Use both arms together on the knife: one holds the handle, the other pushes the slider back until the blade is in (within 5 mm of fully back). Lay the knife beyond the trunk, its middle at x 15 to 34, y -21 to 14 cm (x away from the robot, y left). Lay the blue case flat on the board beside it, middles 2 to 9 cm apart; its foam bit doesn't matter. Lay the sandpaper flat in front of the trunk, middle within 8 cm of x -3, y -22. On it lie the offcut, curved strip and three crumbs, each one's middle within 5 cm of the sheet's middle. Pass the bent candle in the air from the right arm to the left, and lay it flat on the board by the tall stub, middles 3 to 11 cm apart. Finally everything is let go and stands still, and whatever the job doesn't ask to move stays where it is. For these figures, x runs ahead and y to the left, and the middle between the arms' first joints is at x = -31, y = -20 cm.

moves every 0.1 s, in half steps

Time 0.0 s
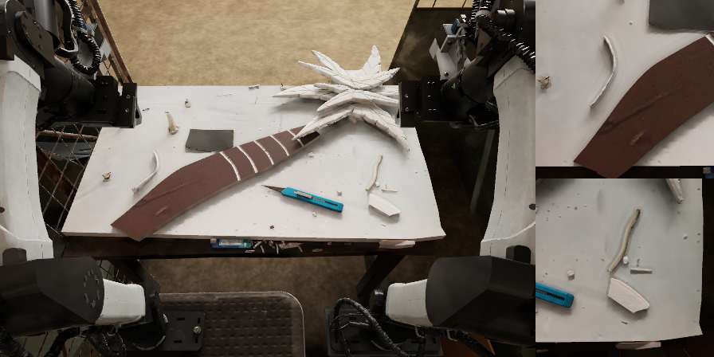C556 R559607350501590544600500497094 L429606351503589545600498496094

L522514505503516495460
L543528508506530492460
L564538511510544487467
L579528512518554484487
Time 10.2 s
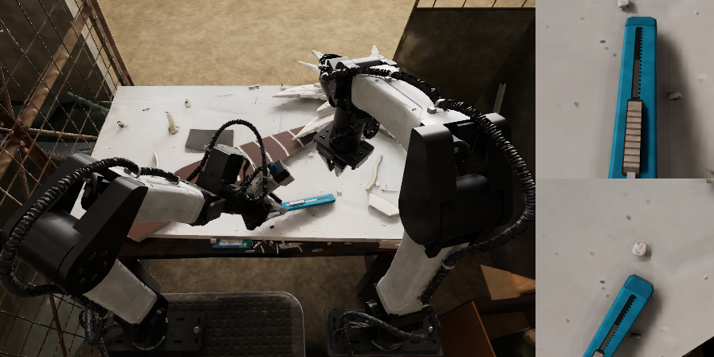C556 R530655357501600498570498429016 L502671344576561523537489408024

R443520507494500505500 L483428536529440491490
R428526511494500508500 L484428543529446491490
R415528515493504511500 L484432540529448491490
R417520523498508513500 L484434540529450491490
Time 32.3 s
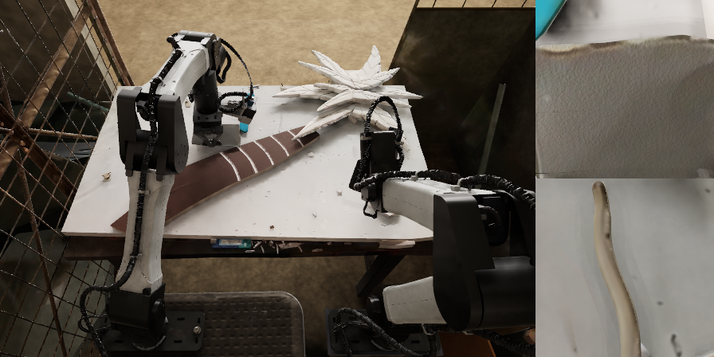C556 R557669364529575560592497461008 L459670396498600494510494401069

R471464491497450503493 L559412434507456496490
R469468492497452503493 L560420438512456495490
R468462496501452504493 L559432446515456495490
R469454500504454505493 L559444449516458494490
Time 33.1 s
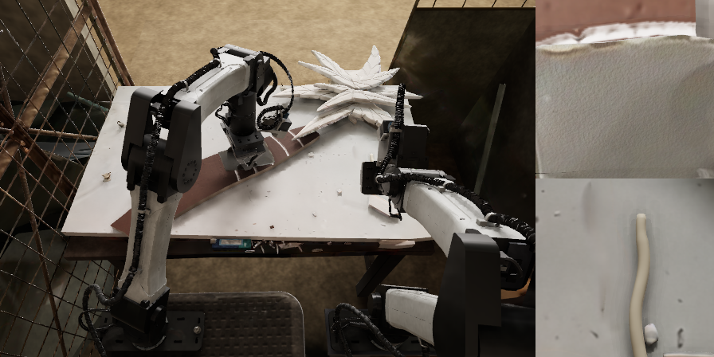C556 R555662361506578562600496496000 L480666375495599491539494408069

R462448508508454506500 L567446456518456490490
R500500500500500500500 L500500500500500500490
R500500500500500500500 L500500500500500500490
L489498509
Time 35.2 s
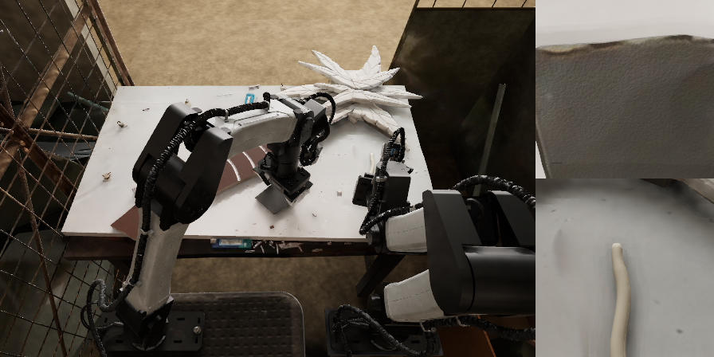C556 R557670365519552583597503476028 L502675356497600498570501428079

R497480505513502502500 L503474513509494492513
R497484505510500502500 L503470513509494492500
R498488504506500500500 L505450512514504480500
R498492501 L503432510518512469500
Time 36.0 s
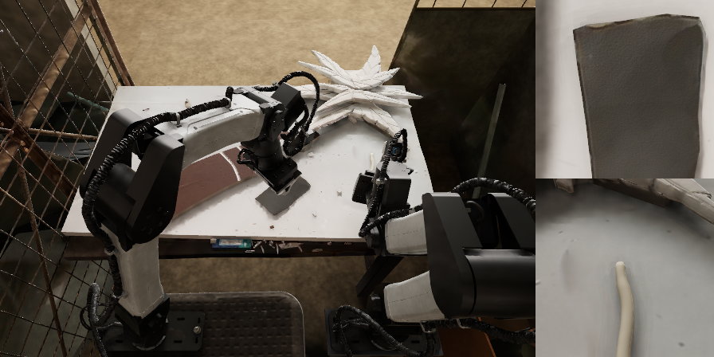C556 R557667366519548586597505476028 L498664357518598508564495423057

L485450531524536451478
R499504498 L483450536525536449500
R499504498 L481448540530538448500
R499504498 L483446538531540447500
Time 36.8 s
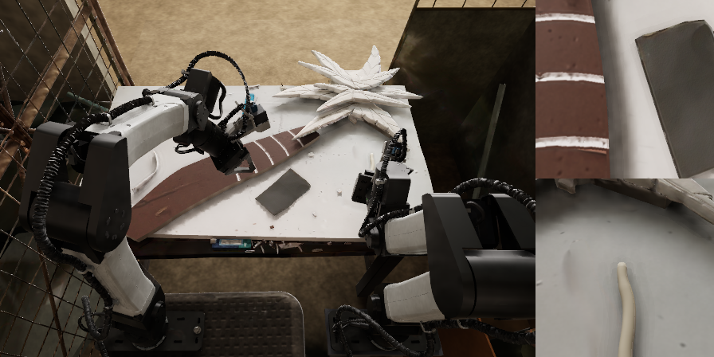C556 R556667366519548586597505476028 L482657367557581514540487409046

R502504499 L494448518530536458500
R500504497 L496456514527534461500
R502504499 L498462513524532464500
R502504499 L495466515521530463500
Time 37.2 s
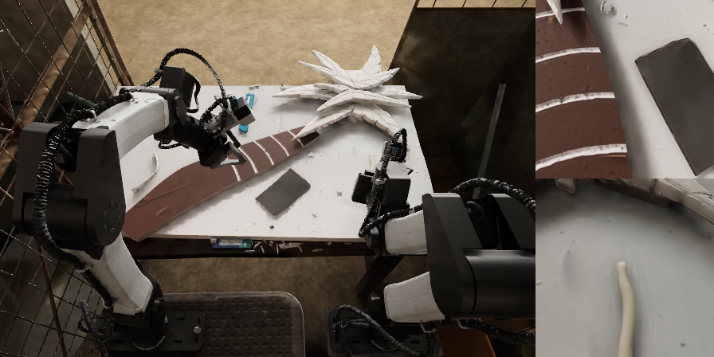C556 R556667366519548586597505476028 L479653369571569514527492404046

L495470515515522471500
L499466514513520473500
L501464510513518475500
L495466510512516474500
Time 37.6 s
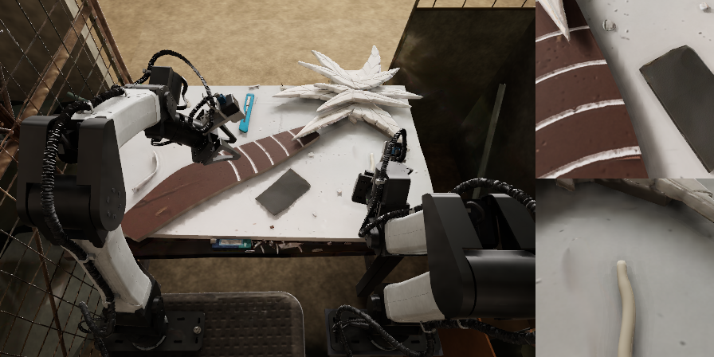C556 R556668365519548585597505476028 L476652372577563513520495402046

L492470509510516475500
L495470510509516477500
L497470508509516477500
L498470504507512478500
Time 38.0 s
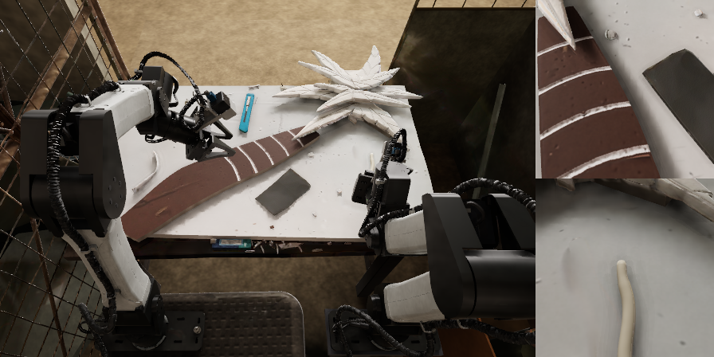C556 R556668365519548585597505476028 L474651373581557511515497401046

L501474502506510482500
L504476499503506485500
L507478502502506487500
L505478503502504487500
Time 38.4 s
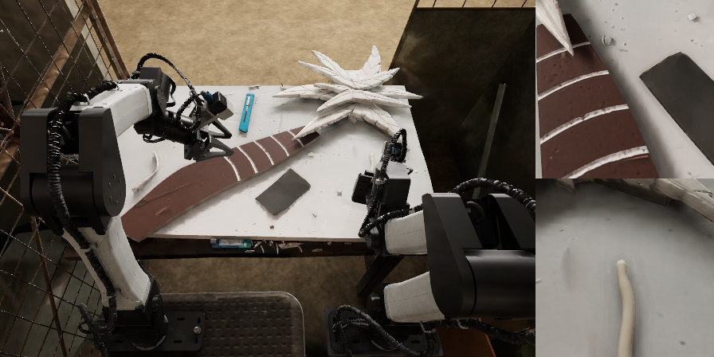C556 R556668365519548585597505476028 L474650373583555510513498401046

L505480503502504487500
L503482503501502489500
L503488500499502493500
L502494499
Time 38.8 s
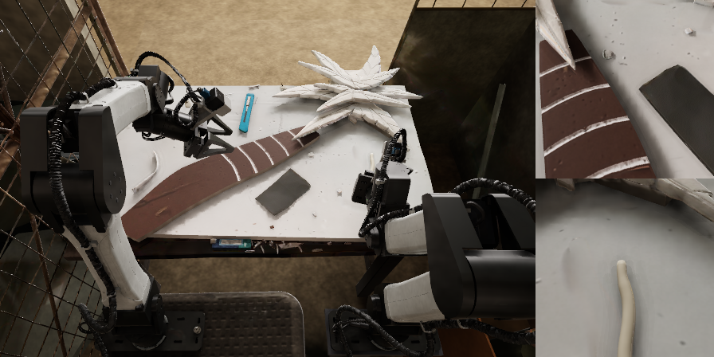C556 R556668365519548585597505476028 L474647373585551509512499401046

hold
hold
hold
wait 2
R500510513498514501500
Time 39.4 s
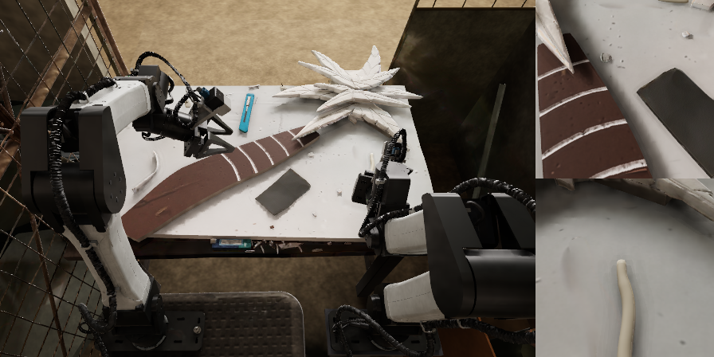C556 R556668365519549585597504476028 L474647373586551509511498401046

R504520523497528503500
R508528543493528501500
R518516567497524497500
R521506556500518497500
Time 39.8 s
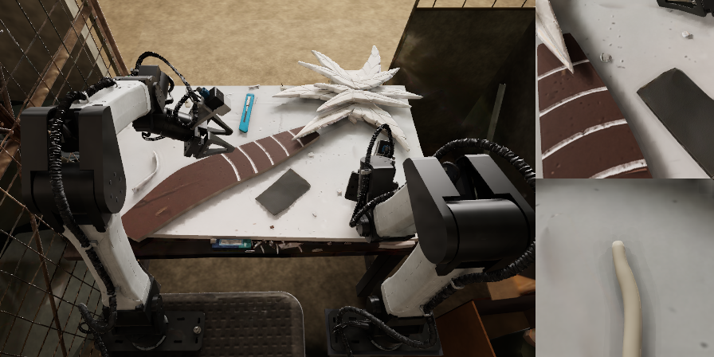C556 R556676369525556579595501469028 L474647373586551509511498401046

R515508532500512497500
R510508512500510500500
R510514505497508500500
R508518503494508500500
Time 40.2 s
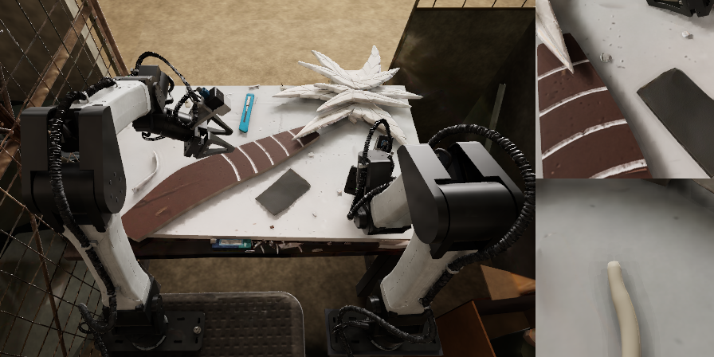C556 R557676373528555579594500466028 L474647373586551509511498401046

R507524499492506499500
R506524495490506501500
R506524492490506501500
R505522490490504501495
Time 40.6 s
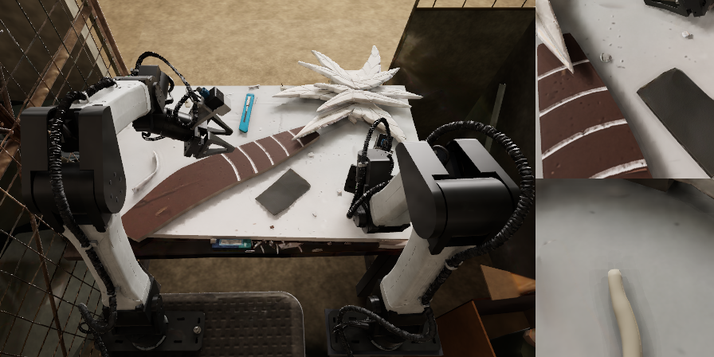C556 R557676374529554579594500466028 L474647373586551509511498401046

R505524490490504501495
R505524490490504501490
R504524489489504502490
R505522488489504502490
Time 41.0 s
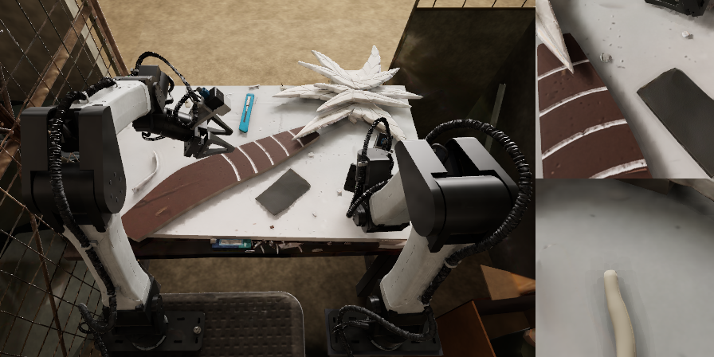C556 R557676375529554579594500466015 L474647373586551509511498401046

R504522486490504501492
R502520487490502501494
R501520486490502501495
R503520485490502501495
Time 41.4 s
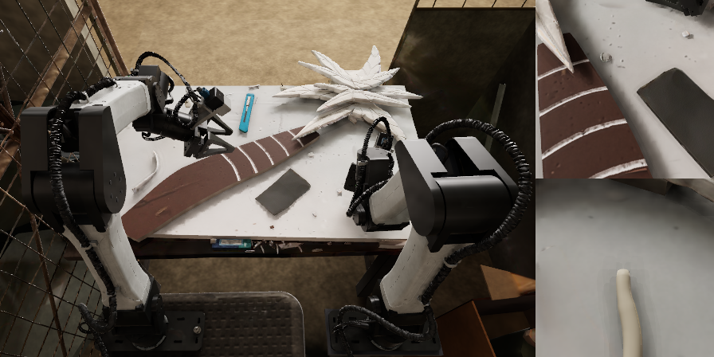C556 R557676375529554579594500465010 L474647373586551509511498401046

R501520486490502501495
R501488486490502501505
R498458486492502499500
R489440484492490499500
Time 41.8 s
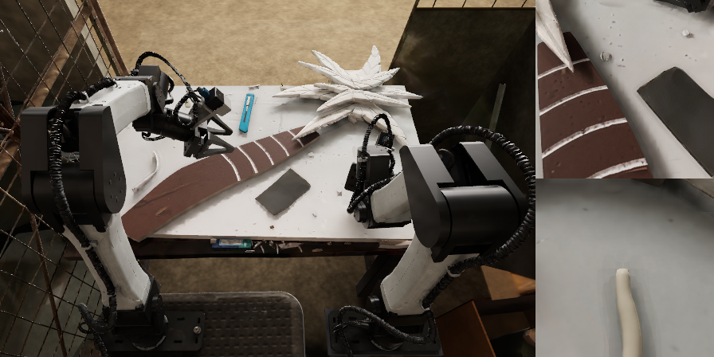C556 R558676374530557576593499464010 L474647373586551509511498401046

R478428490497480500500
R464422507507464499500
R453416522514450501500
R442412531520440502500
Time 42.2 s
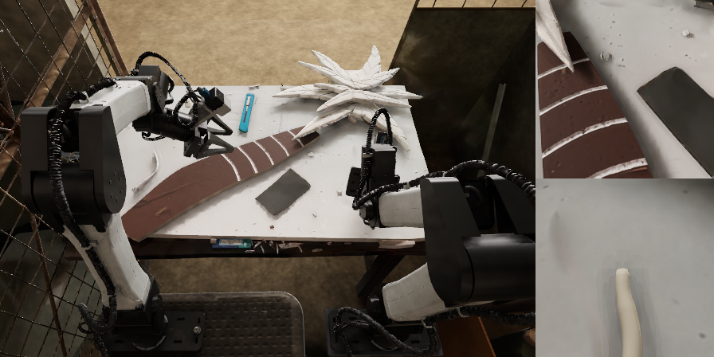C556 R554673367520566572597497476010 L474647373586551509511498401046

R439406534523436502500
R432400537525432502500
R429398537528430502500
R428398536529430504500
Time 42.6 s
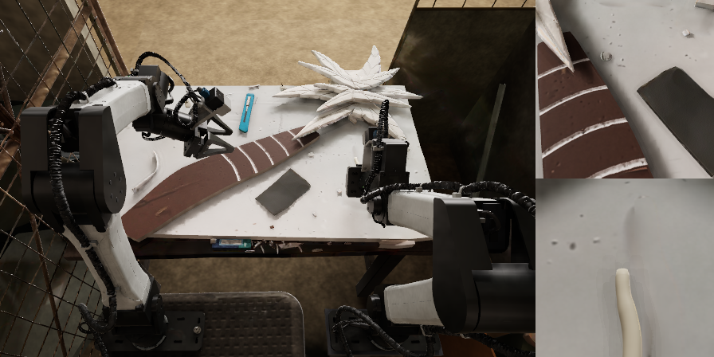C556 R548670367502569573600500498010 L474647373586551509511498401046

R428400533531428502500
R427400531531428502500
R427400531534428503500
R421400531534428503500
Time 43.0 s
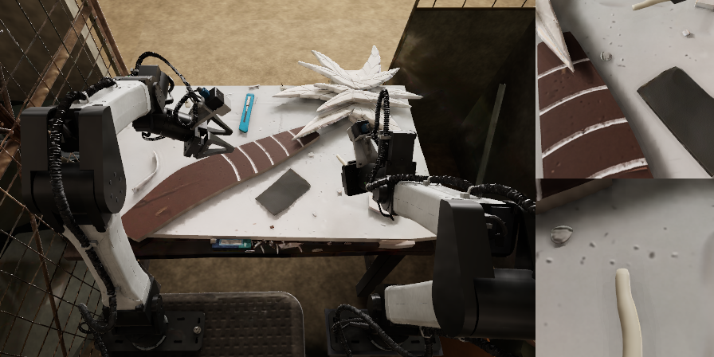C556 R539665367476569568595504530010 L474647373586551509511498401046

R418404531532430504500
R410412530532430504500
R401424526531430505500
R392434524529428507500
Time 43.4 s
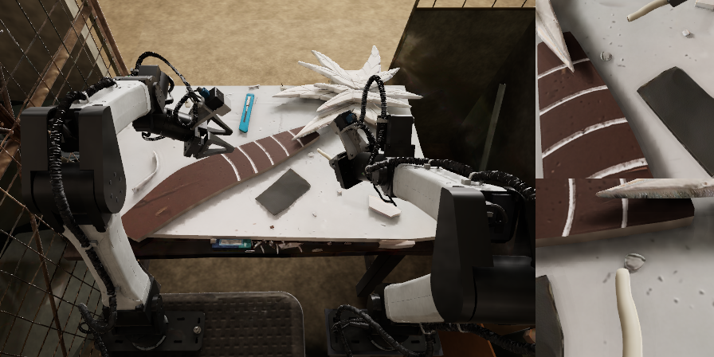C556 R529661369457568560584506554010 L474647373586551509511498401046

R387436525529428507500
R389436527531428508500
R390436525532430510500
R396438523530434511500
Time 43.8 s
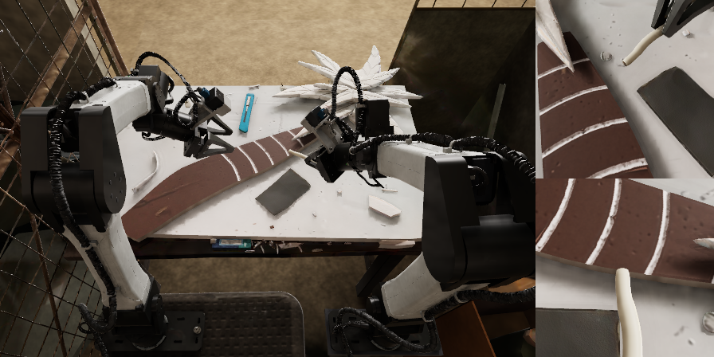C556 R515660370440567544565508576010 L474647373586551509511498401046

R406440520530440511500
R418440518529448512500
R441442517529460512500
R448444516527464513500
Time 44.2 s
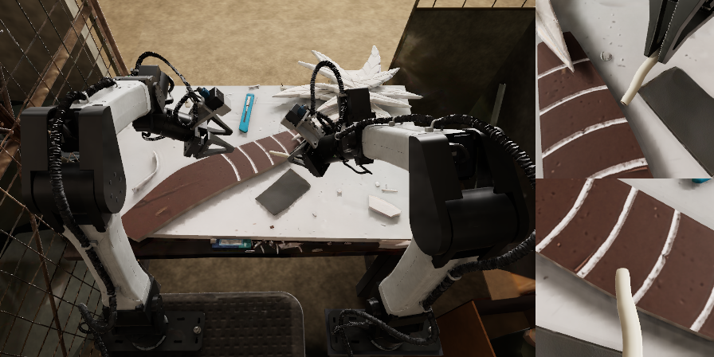C556 R506660371432566532549509587010 L474647373586551509511498401046

R451444516527468513500
R449444517527468513500
R449444517527470513500
R453444519527472513500
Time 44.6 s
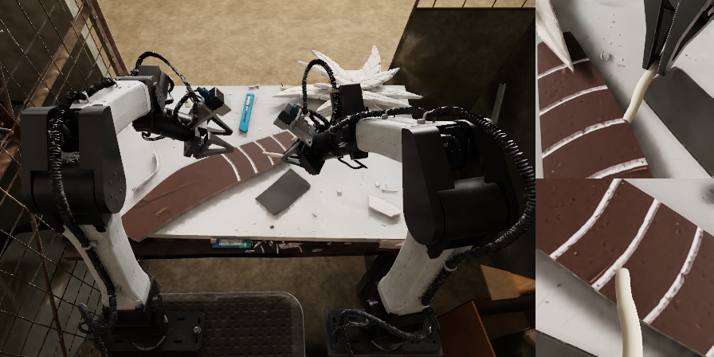C556 R502660371429566526541509591010 L474647373586551509511498401046

R455446518526474515500
R456446516526474515500
R459446517526474515500
R463446516526478515500
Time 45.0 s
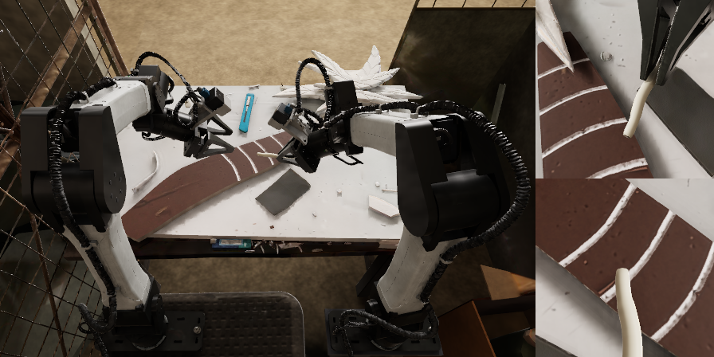C556 R500660371428566522536509593010 L474647373586551509511498401046

R469446516526482515500
R472446516525484513500
R472446516525486513500
R473446518526486515500
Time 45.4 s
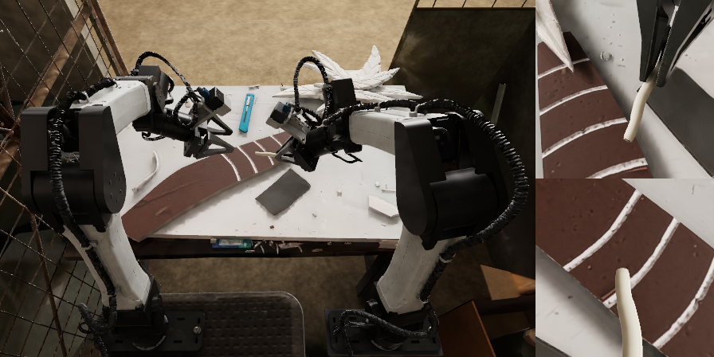C556 R498659371426565520533508594010 L474647373586551509511498401046

R476452515523488515500
R483460517520492512500
R489466518518496508500
R493474514512498505500
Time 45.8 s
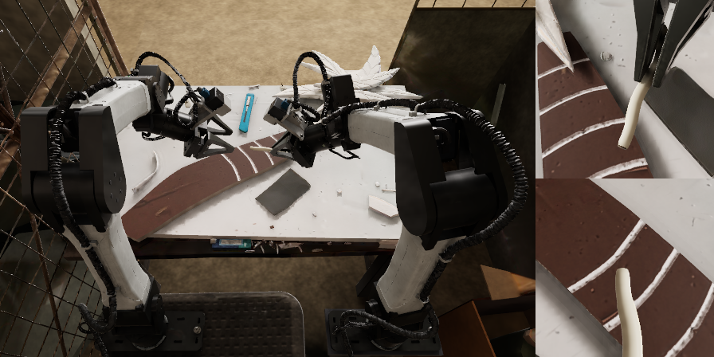C556 R496655373423560521528503596010 L474647373586551509511498401046

R498482507508500503500
R500486503
R501490502
hold
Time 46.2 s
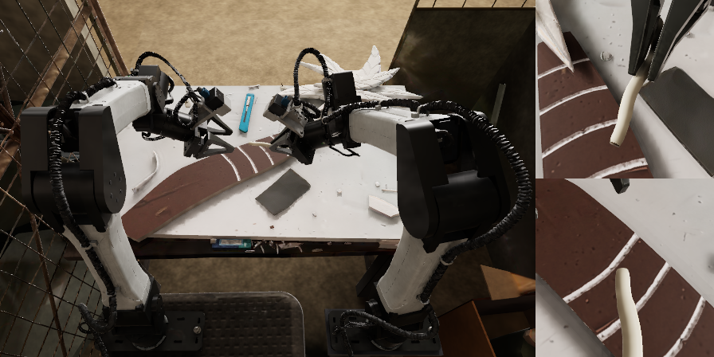C556 R495653374422558523528500596010 L474647373586551509511498401046

R502504499
R502506499
R502506499
R502506499
R502506499
R502506499
R502506499
R502506499
R502506499
R502504499 L522506507508512501500
R502504499 L543510513520522502500
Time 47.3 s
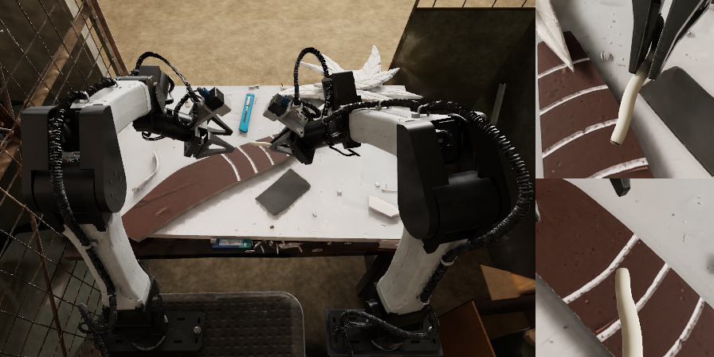C556 R495653374422558523528500596010 L474648373586551509511498401046

R502504499 L562514520528532502500
R502504499 L574512519535540504500
R502504499 L560518517529536504500
R502504499 L544528512524528503500
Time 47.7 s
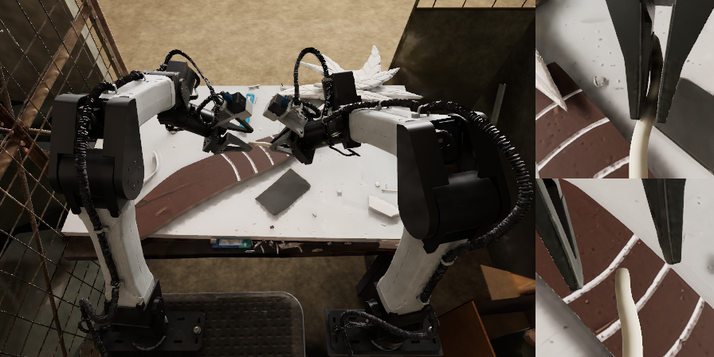C556 R495653374422558523528500596010 L485651377586551499493511401046

R502504499 L521524503514518504500
R502504499 L510514499508510503500
R502504499 L506500500508506503495
R502504499 L506496500507506502495
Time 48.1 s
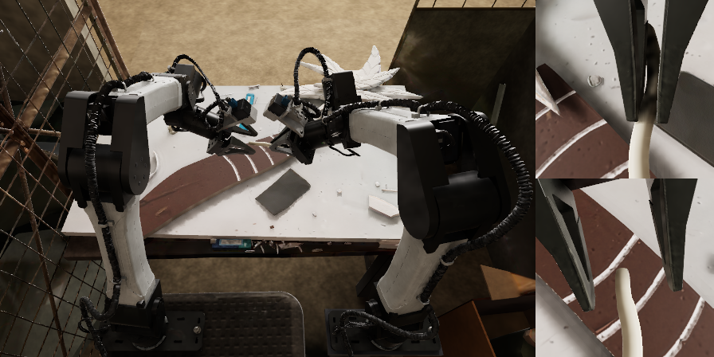C556 R495653374422558523528500596010 L487654377585552497488513402043

R502504499 L506496500506504500490
R502504499 L506496500506504500490
R502504499 L504498499503504500490
R502504499 L503498497501502502490
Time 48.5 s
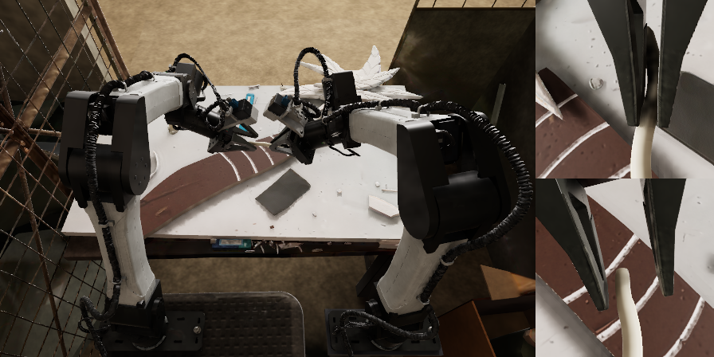C556 R495653374422558523528500596010 L487654377585552497487516402028

R502504499 L502498499500502500490
R502504499 L499502496498500501490
R502504499 L499502496497500500490
R502504499 L500502497497500500490
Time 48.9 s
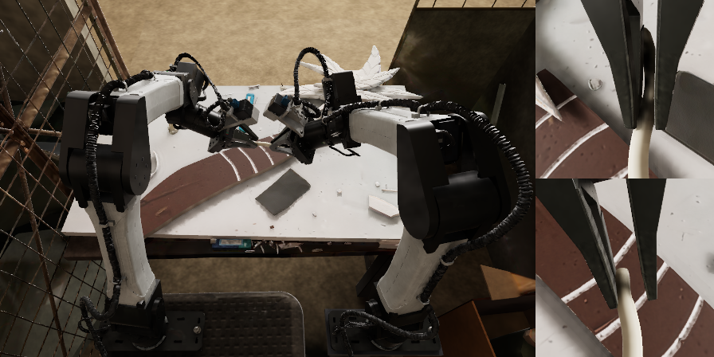C556 R496653374422558523528500596010 L487654377585553496486516402013

L499500498497500500492
R500504497 L498500501500498500494
R499502496 L498500504502498499495
R499502496 L500500503502498499495
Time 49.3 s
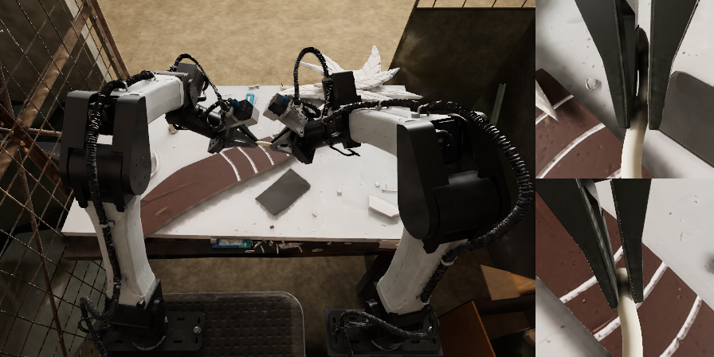C556 R496653374422558524529499596010 L487654377585553496486515402008

R499502496 L500500503502498499495
R502502496497498500521 L500500503500500500505
R503502495497498500521
R506500495497498500513
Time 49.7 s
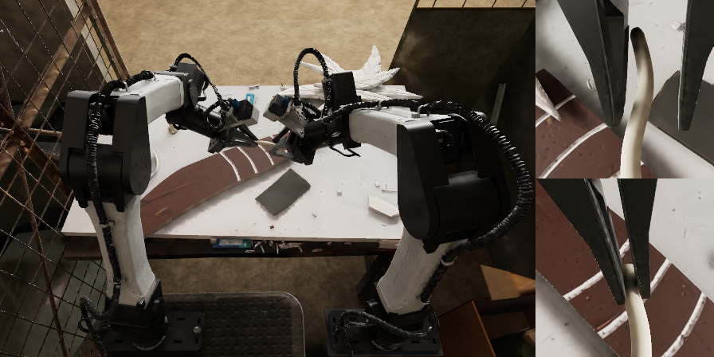C556 R496653373422559522529501596030 L487654377585553496486516402008

R509496498
R533480493499504490500 L475500505
R556466486497508479500 L448502510
R562460486498510476500 L444500511
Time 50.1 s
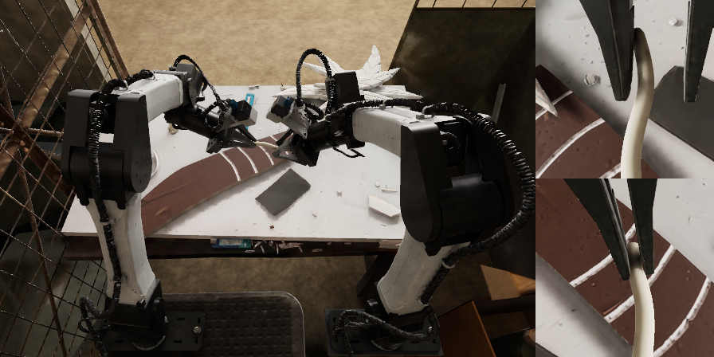C556 R499652372425562522530503595030 L485655378584553496485515402008

R577462482497514469524 L439496515499484498500
R586476474494516463524 L450496509497472497500
R577484479497514466513 L471496496495474497500
R581488481499512464500 L474486504497468497500
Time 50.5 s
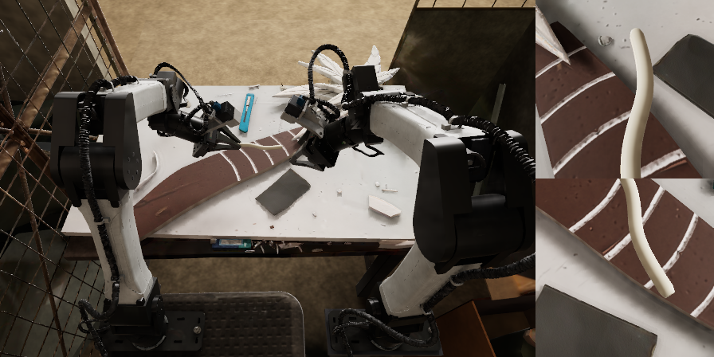C556 R510651367436574523538504592054 L477658379585553503497511401008

R584494481500512463500 L472472519503464497500
R579494485503512466500 L470474518503464497500
R585496483501512465500 L466478521502462499500
R590502476499512462500 L463484524502458499500
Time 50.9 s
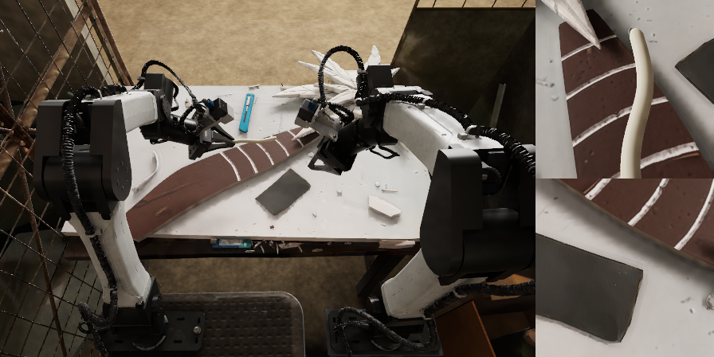C556 R521651364449583525545500590054 L473657380584552516513509401008

R583506474499510464500 L467486523501462502500
R586510468496512461500 L464484526503458500500
R591514465495512460500 L462482530504456502500
R583512468494512463500 L464484526504460502500
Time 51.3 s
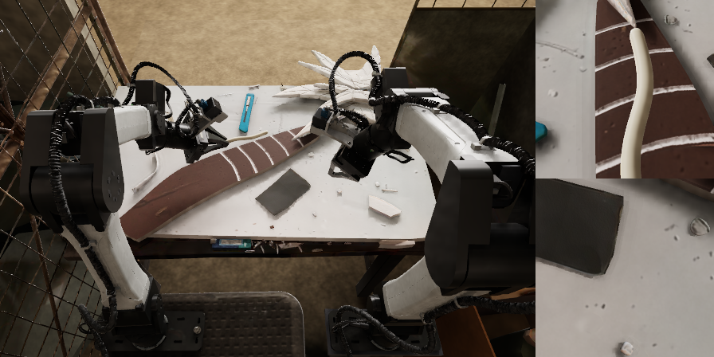C556 R532653360465590525551496586054 L469659382580553529532505405008

R589512466493512461500 L459482529504458502500
R592514463493512461500 L456482532504456502500
R586512466493510464500 L460482527504460502500
R589514463493512461500 L459480529505456503500
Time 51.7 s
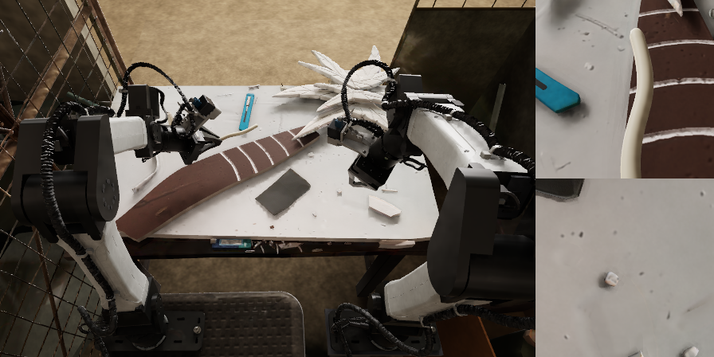C556 R543656356480595523556492582054 L465660385573554541548502412008

R592514463492512460500 L456478532507454502500
R582512467492510462500 L460478527507458502500
R573530472495508467500 L455478531508456503500
R563550475497506471500 L451476532508452503500
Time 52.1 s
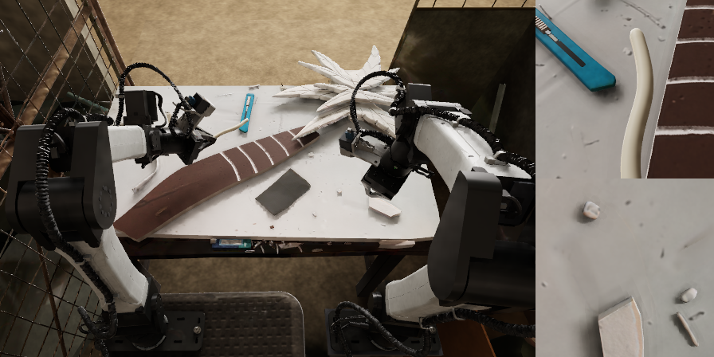C556 R553661350494598518559490580054 L461661387564556552563500423008

R554550483498504476500 L454476529508458503500
R542524506506502479500 L449476530508452503500
R531502524511500485500 L445476534508446503500
R524498522511498488500 L439478534507440505500
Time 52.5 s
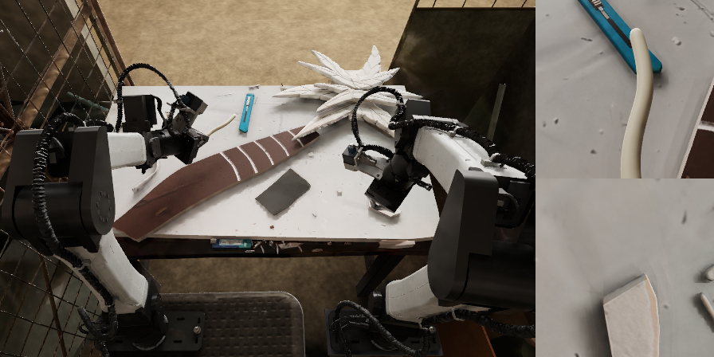C556 R556666347499599516560488579054 L455663389552558562578497437008

R520500514507498489500 L436476536507438505500
R520500512505498490500 L436476536508436503500
R519498510505498490500 L439478534508436503500
R515498508503500492500 L447480530508436503500
